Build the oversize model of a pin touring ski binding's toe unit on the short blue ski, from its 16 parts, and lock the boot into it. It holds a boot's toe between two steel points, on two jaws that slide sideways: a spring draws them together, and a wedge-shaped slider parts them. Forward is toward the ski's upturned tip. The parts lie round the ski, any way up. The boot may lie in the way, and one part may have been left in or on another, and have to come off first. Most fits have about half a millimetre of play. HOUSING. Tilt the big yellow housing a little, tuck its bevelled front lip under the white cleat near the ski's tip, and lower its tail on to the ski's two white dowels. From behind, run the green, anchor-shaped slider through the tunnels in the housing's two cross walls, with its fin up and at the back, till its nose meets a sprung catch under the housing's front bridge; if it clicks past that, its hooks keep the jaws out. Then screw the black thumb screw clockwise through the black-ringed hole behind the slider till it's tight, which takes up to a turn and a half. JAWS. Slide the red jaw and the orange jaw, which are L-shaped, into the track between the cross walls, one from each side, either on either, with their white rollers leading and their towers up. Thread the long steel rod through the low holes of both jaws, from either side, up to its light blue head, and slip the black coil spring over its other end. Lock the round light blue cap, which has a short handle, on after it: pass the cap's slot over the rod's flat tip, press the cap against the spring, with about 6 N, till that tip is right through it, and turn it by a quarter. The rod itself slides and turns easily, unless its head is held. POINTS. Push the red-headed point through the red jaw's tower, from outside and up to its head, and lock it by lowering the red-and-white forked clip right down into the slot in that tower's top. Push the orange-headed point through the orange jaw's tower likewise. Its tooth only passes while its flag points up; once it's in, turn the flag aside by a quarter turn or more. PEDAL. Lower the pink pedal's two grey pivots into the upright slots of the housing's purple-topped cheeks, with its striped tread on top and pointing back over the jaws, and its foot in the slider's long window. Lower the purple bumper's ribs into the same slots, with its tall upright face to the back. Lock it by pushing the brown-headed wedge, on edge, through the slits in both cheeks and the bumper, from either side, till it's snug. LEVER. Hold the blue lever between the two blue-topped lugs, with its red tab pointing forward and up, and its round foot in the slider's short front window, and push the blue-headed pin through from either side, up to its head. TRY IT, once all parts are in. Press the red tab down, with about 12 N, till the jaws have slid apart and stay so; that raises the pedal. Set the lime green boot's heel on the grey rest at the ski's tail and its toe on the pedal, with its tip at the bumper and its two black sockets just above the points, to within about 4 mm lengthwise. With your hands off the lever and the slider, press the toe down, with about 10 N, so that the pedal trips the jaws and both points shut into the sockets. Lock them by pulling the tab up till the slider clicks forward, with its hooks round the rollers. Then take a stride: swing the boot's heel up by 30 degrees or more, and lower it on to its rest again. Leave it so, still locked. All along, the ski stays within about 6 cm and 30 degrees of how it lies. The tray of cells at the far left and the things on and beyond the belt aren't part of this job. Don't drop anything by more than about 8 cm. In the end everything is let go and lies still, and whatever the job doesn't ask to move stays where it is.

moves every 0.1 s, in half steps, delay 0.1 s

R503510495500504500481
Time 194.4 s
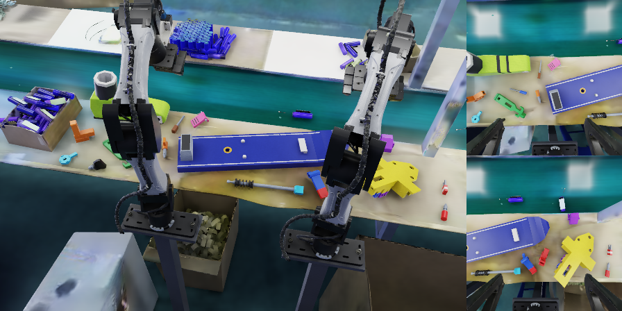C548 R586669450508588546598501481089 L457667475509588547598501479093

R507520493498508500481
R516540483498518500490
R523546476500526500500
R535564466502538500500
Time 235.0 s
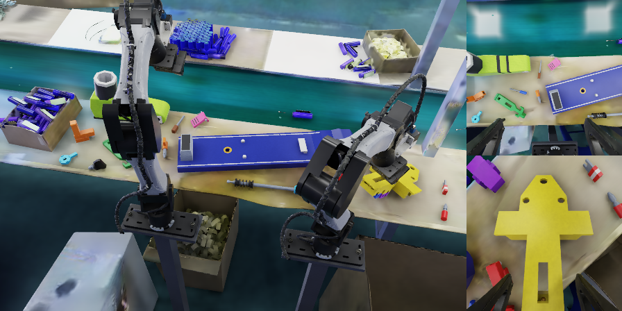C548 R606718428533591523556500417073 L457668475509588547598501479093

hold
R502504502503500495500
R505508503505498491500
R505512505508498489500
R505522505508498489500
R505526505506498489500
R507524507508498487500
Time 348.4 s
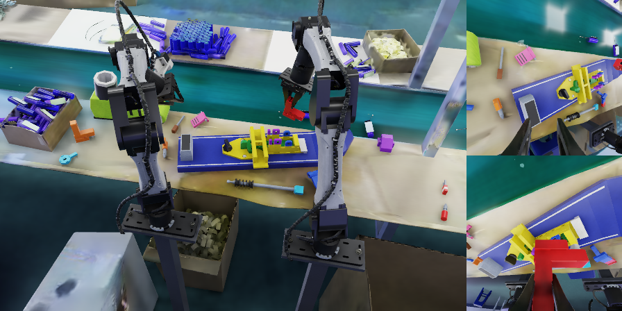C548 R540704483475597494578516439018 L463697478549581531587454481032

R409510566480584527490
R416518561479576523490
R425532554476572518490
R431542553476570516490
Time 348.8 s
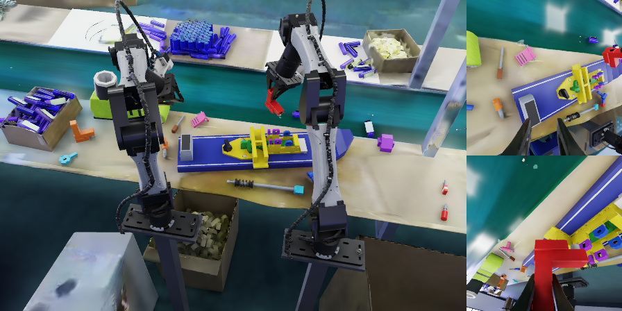C548 R529706493466594498548516414018 L463697478549581531587454481032

R444550543475562512490
R455554535477556510490
R466546529483546509490
R469538525489538508490
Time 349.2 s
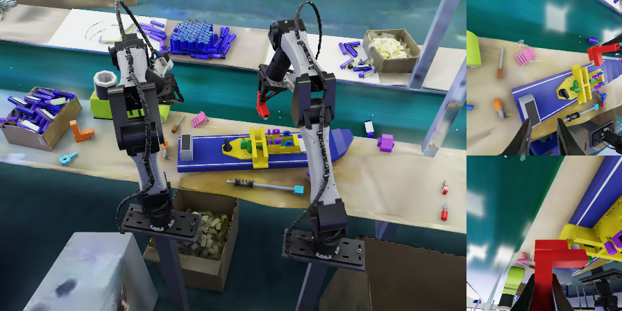C548 R524714498464593497522505402018 L463697478549581531587454481032

R473538520491530505490
R474542516491526505490
R476540514493516505490
R481542509495510505490
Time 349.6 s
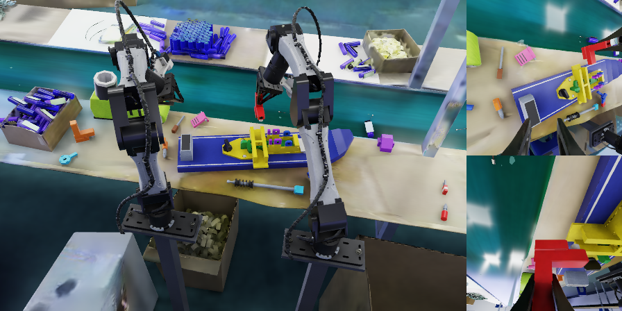C548 R522717500463593498508501400018 L463697478549581531587454481032

R483532507497506505490
R483524505
R483512507
R483510507
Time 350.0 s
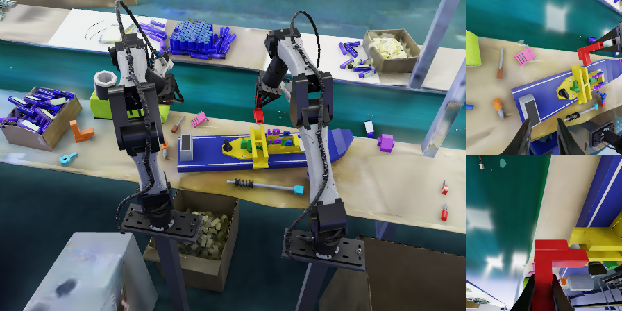C548 R522720500463593498506500400018 L463697478549581531587454481032

R483510505
R484510504
R486510502
R490510500
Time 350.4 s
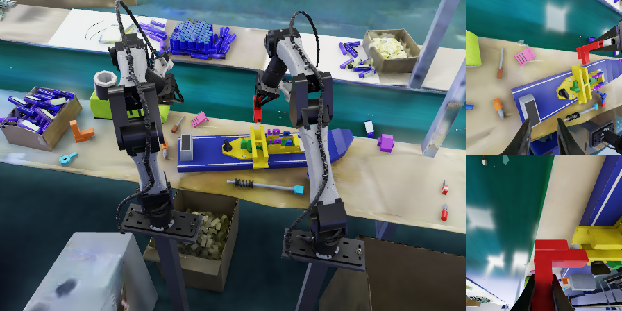C548 R521721501462593499505501400018 L463697478549581531587454481032

R494508499
R498506498
R500504500
hold
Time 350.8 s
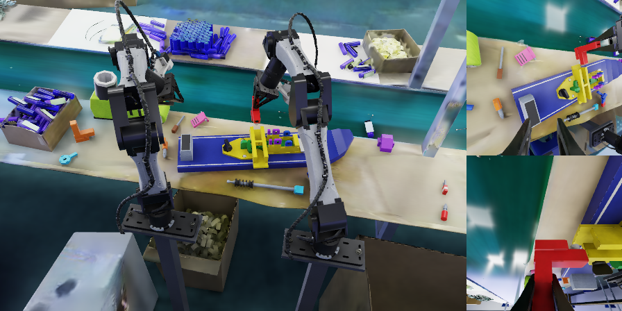C548 R520721501461592498505500400018 L463697478549581531587454481032

hold
hold
hold
R502496500
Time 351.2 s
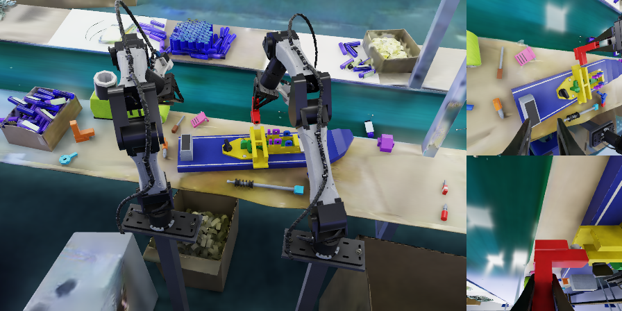C548 R520722500461592498505500400018 L463697478549581531587454481032

R502496500
R500496500
R500496500
R500496500
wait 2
R502496500
hold
R501500496500498502490
R501504494501498504490
R501508492499498506490
R501506492501498508490
R501494496506498511490
R502486498508498511490
